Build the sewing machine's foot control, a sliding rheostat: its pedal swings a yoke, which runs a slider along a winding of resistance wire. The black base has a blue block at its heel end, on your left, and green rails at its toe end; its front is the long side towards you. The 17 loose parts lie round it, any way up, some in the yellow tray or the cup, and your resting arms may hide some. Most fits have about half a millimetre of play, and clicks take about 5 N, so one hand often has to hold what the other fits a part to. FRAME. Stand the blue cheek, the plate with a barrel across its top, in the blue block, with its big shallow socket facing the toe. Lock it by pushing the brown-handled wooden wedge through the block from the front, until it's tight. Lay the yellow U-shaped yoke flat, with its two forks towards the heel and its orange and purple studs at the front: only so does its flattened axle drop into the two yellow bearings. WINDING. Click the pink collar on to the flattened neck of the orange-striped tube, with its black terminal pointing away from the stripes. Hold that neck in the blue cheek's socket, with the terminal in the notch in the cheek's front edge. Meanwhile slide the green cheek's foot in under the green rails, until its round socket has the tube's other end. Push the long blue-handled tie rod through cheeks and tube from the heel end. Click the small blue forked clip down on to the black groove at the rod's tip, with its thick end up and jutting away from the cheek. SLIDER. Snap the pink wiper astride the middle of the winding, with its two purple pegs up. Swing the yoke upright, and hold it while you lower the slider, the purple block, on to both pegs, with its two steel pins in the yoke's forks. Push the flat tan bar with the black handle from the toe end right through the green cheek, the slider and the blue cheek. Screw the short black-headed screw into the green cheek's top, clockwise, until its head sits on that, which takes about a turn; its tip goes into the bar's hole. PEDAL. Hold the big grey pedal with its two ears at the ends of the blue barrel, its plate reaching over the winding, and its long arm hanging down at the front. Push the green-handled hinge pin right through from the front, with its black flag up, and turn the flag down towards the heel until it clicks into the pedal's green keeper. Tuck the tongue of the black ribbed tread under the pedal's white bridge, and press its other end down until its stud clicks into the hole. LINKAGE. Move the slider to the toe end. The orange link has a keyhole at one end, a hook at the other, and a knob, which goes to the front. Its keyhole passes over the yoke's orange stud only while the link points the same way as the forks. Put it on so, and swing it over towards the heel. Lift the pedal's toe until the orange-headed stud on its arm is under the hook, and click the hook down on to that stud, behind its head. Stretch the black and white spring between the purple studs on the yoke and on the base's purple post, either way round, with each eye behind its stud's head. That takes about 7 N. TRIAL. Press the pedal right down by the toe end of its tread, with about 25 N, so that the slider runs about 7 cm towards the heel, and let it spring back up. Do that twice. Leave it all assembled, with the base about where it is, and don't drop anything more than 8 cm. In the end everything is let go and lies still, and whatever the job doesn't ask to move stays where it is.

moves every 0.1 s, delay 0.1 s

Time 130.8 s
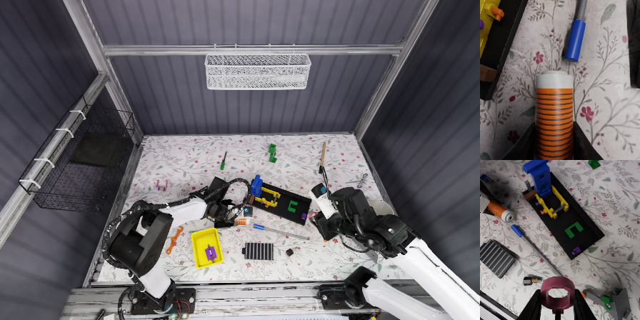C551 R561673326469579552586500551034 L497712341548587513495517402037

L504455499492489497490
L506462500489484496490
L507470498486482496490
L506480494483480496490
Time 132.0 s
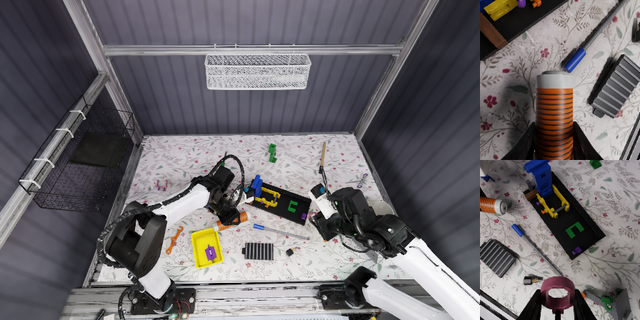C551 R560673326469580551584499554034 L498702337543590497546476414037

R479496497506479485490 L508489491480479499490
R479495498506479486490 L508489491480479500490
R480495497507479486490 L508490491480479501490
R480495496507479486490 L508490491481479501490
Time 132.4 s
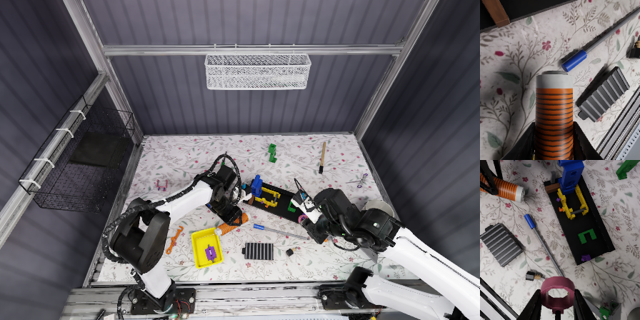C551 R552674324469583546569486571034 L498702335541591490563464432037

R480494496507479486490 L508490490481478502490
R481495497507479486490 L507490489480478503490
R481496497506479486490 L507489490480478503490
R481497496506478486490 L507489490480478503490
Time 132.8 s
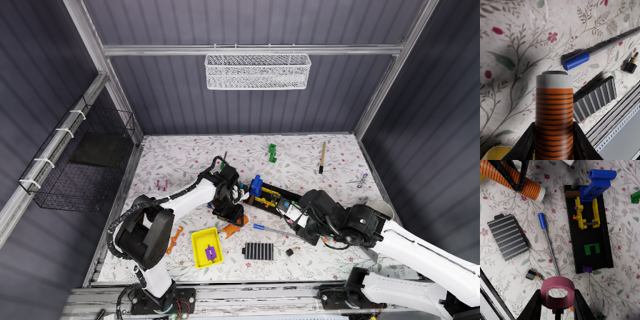C551 R544673322470585543548475584034 L499702332540590484578457453037

R480497495507478486490 L506490490480478504490
R480497495507477486490 L507490489480479505490
R481497495507477486490 L507490489480479505490
R481496496507477487490 L506490488480478506490
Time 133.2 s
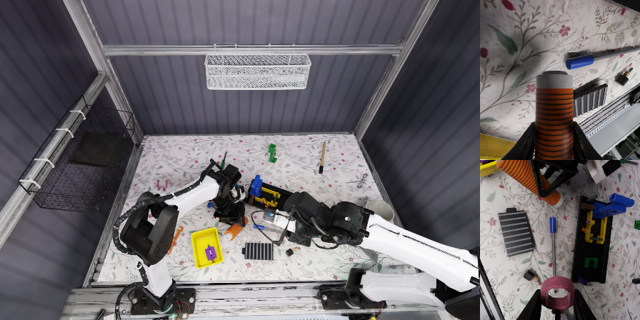C551 R536673320471587540524466591034 L500702331539589477587457478037

R481497495507477487490 L505490487480478507490
R481498495507477486490 L505490487480478507490
R481498495506477486490 L505491487480478508490
R481498495506477486490 L504491487480478508490
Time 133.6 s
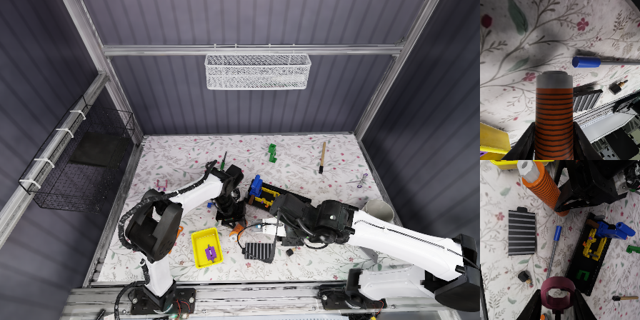C551 R529672318473588538498460592034 L501702328537588471593462504037

R482498495507477486490 L504490487480478509490
R482498494507476486490 L504490487480478510490
R482499494507476486490 L504490487480478510490
R482499495507476486490 L504490487480479510490
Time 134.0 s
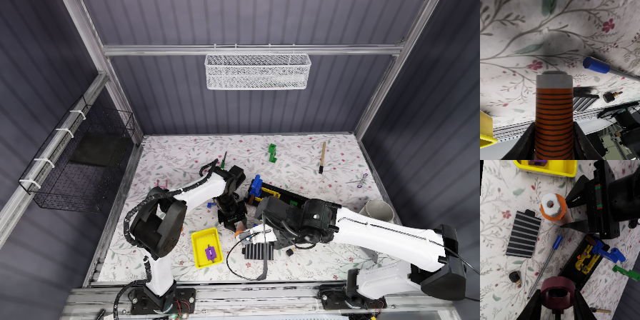C551 R521672317474589537472457586034 L502702327536587465592474528037

R482499495507476486490 L504490486480479511490
R481499495507476487490 L505494488481480510490
R480499495507476488490 L505498488482481509490
R482506496506481490490 L503502489486488506490
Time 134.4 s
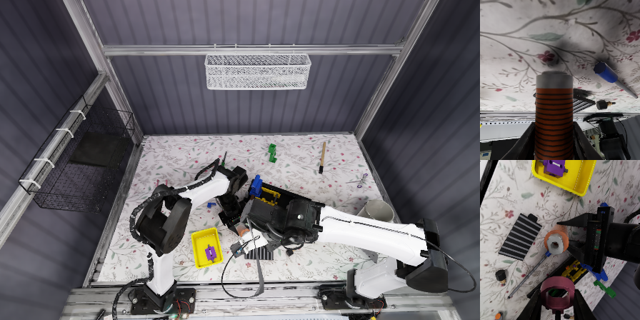C551 R513671315475590536449456574034 L503703325534585460587488549037

R486511497505485492490 L501504490490493504490
R490514498504490494490 L500503491493498501490
R494513500503494497490 L500501492495499500490
R498514500502496497490 L500501492495499500490
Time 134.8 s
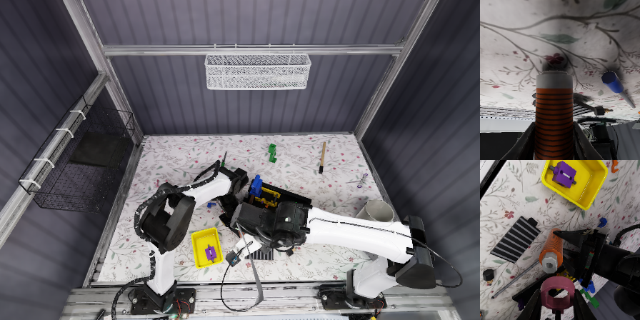C551 R509673314476590536436457564034 L504705324534584458583494555037

R502516499501498497490 L500501492495500500490
R504516499500499496490 L499501492495500501490
R504516499500500497490 L499501492495500501490
R504516498500500497490 L499501492495500501490
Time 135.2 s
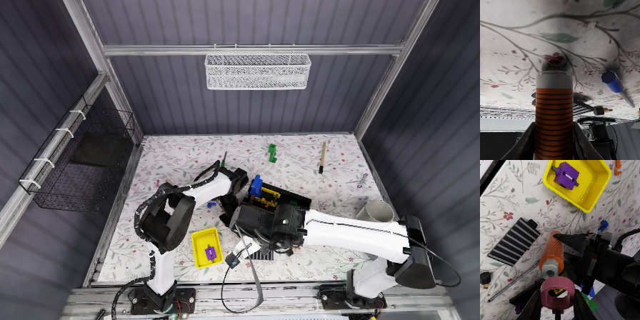C551 R508676314476590536435457563034 L504705324535584457583494556037

R505515498500500497490 L499501492495500501490
R504511499500500497490 L498501493496500501490
R503508499 L497501494497500502490
R503507499 L497501494497500502490
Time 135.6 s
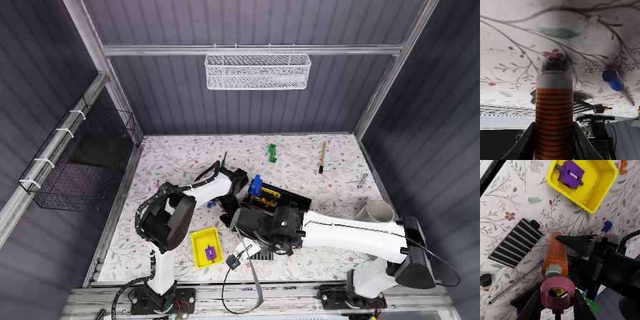C551 R509678314477590536434458563034 L505705324536582456583494556037

R503507499 L496501495498500502490
R503507499 L496501496
R503506499 L496502497
R502505499 L496501498
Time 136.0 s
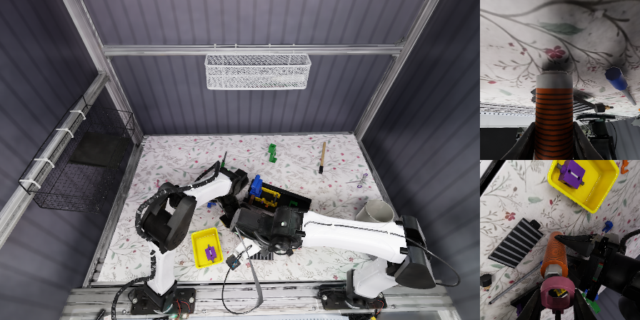C551 R509679314477591536434459563034 L505705323536582455583495556037

R502504499 L496501498
R501502500 L497502498
L497501499
L497501499
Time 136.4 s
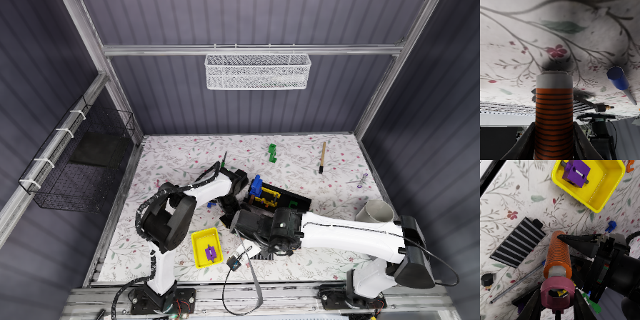C551 R509680314479591536433460563034 L505704322536581454583495556037

L497501499
L498501499
L498501499
L498501499
L498501499
L498501499
L498501499
L498501499
R500502501502497498490 L498501499
R501504502503494496490 L498501499
R501504502503495496490 L498501499
R500503501502496498490 L498501499
R500502500502497499490 L498501499
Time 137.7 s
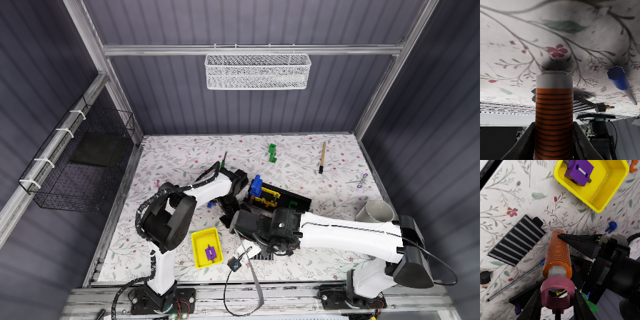C551 R510680314480591537431460560034 L505704322536581454583495556037

R500502500 L498501499
R500504501 L498501499
R500504502500499500490 L498501499
R500505502 L498501499
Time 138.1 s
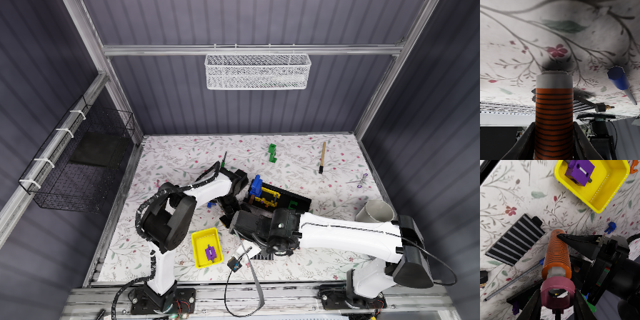C551 R509681314479590537430460559034 L505704322536581454583495556037

R500505502 L498501499
R500506502 L498501499
R500506502 L498501499
R500505502 L498501499
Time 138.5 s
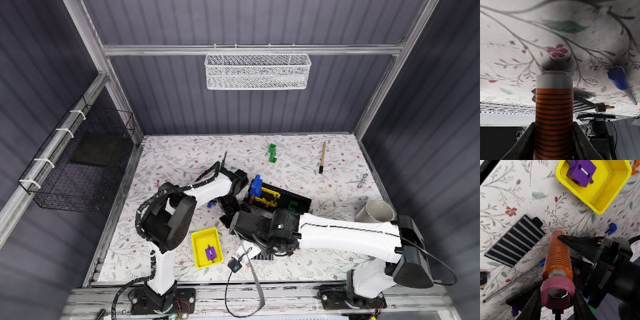C551 R509682314479590537429460558034 L505704322536581454583495556037

R499504501 L498501499
R499503501 L498501499
R500502501 L498501499
R500502501 L498501499
R500502501 L498501499
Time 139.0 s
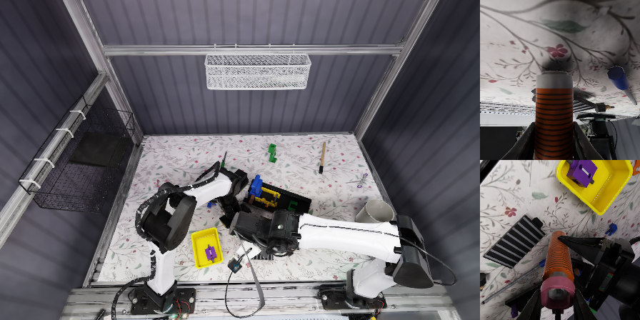C551 R509683314479590537429460558034 L505704322536581454583495556037

L498501499
L498501500
L498501499
L498501499
L498501499
L498501500
L498501500
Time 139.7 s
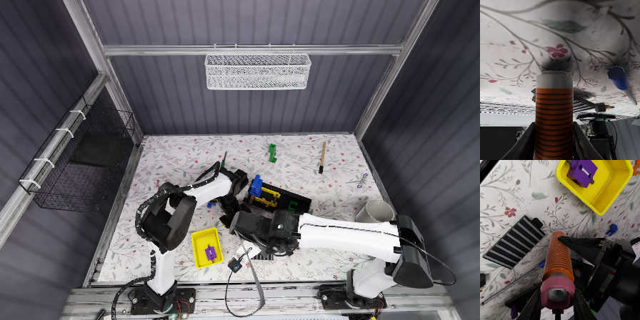C551 R509683315479590537429460558034 L505704322536581454583495556037

L498501500
R498504502 L498501499
R497506503501499500490 L498501499
R497509504 L498501500
R498511505501499499490 L498501500
R500511504500500498490 L498501500
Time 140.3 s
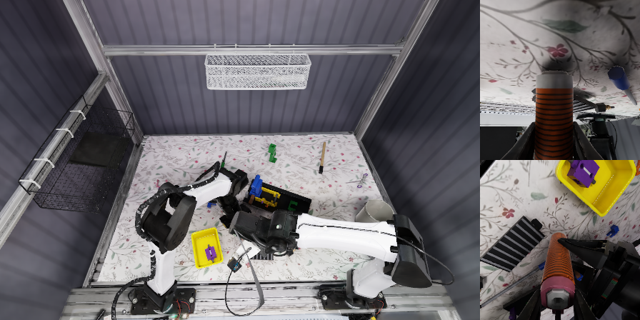C551 R509685315479590537429460557034 L505704322536581454583495556037

R501513504500500497490 L498501500
R501514504500501497490 L498501500
R501513504500501497490 L498501500
R501513504500501497490 L498501500
R501507501500500498490 L498501500
R500500499500499500490 L498501500
L498501500
L498501500
L498501500
L498501500
L498501500
L498501500
L498501500
L498501500
L498501500
L498501500
L498501500
L498501500
L498501500
R500501499500500500519 L498501500
R500500500500500500519 L498501500
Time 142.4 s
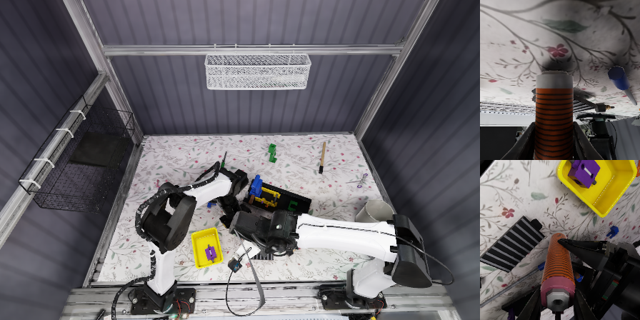C551 R509685315478590537428459557035 L505704322536581454582495556037

R500500500500500500517 L498501500
R504502498 L498501500
R502499498
R501498498
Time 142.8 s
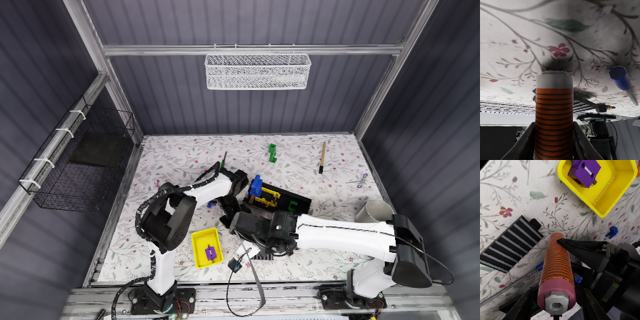C551 R508686316478590538428459555052 L504704322536581454583496556037

R507487492499502498500
R514475487498504497500
R516463489497509502500
R516455492497514508500
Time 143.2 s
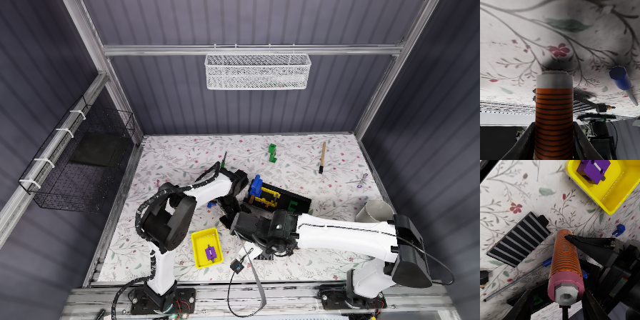C551 R511684314482592536427463558052 L504704322536581454583496556037

R519458498496520512500 L500490500502506498490
R519463502496523515500 L501478500505511496490
R519473505495525516500 L507476503509517492490
R519480506495525516500 L518473511513520485490
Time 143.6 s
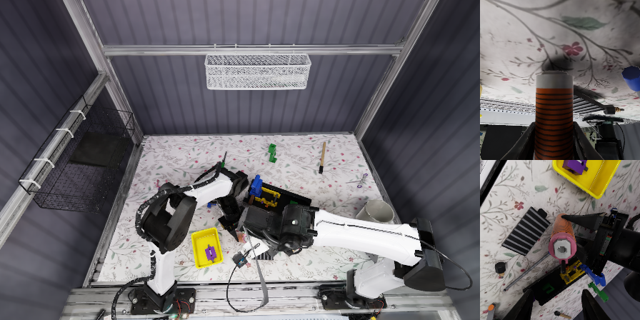C551 R516674313480591536441459570052 L502704320529583451586500552037

R520486506494526516500 L528472518516522478490
R521492504494525515500 L532473520517523475490
R521495505494525515500 L532474519517524475490
R520496505494525515500 L533474518517525475490
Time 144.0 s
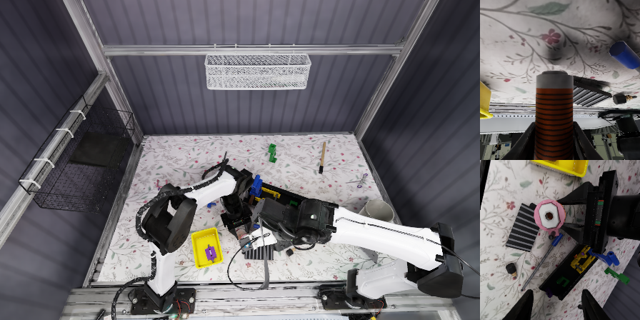C551 R523671316478590537466457584052 L503701320525585454594490532037

R519495506494525516500 L533474518517526475490
R517495506495525517500 L534474518517526474490
R516495506496525518500 L533474518517525474490
R516495506496525518500 L534473518517525475490
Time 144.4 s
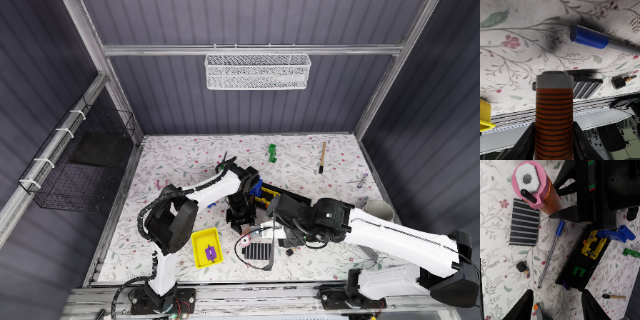C551 R531672317478590537492460591052 L507699322524587457597477507037

R515495507496525519500 L535472519517525475490
R515495508496525519500 L536472519517526474490
R515495508497524518500 L535472519517526474490
R515494508497524518500 L534472518517526475490
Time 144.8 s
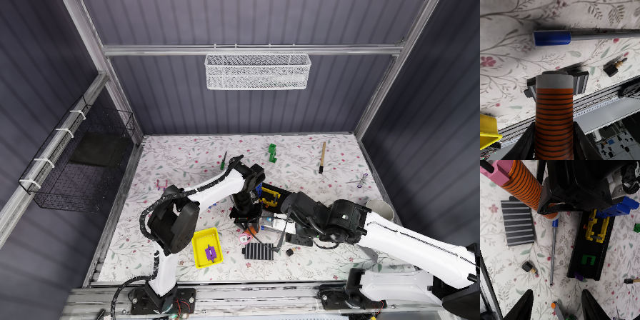C551 R539673319476589539520465592052 L512696323524588460592466482037

R515494508497524519500 L535472519517526475490
R515495508497524519500 L537471520518527475490
R515495508498523519500 L537472521518527474490
R514495509498523519500 L537473521518527474490
